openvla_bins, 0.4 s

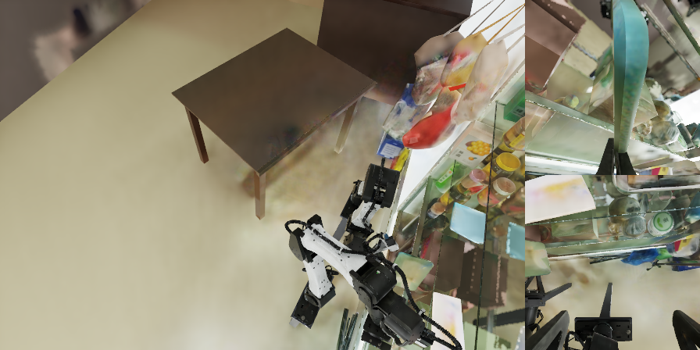R 331 406 808, 39 68 62, -52 72 -46, 94. L 476 360 1140, 78 61 -14, -34 23 -91, 2. Camera 1315, 0 -53 -85

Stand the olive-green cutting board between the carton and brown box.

128 128 128 128 128 128 255 130 132 131 134 130 126 0
